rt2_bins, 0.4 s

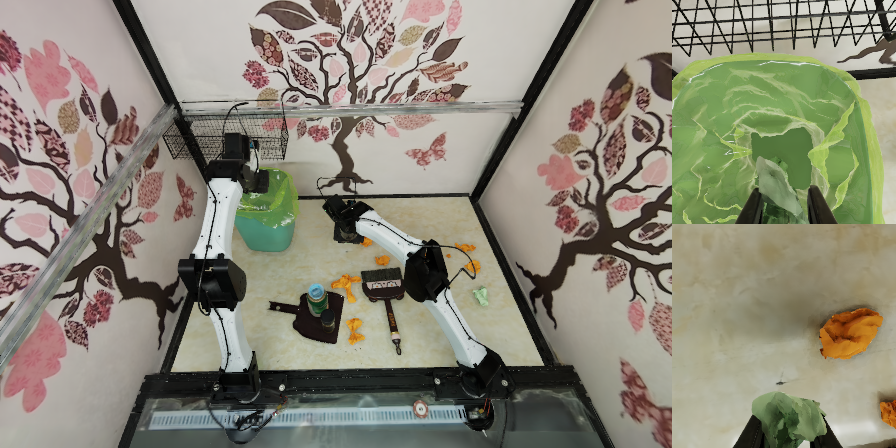R 462 9 91, 42 -5 -91, -12 -99 0, 28. L 520 297 310, 67 -1 -75, -8 -99 -6, 27. Camera -125 56 888, 63 0 -77, -2 -100 -1

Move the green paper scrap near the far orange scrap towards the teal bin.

0 120 143 80 130 127 135 255 139 138 52 131 171 135 255
